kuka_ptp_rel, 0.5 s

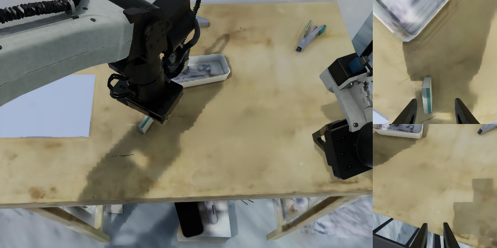R joints 21 60 43 -39 0 0, 256 -210 130, 52 20 -83, 36 -93 0, 20. L joints -36 123 97 -61 0 -5, 342 65 45, 4 -3 -100, -51 -86 1, 48. Camera 57 5 555, 45 0 -89, 0 -100 1

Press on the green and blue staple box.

R: GRIP(21.3)
L: PTP_REL {A1 -2.02, A2 0.18, A3 0.37, A4 -0.09, A5 -0.24, A6 -2.07}
L: GRIP(48.7)
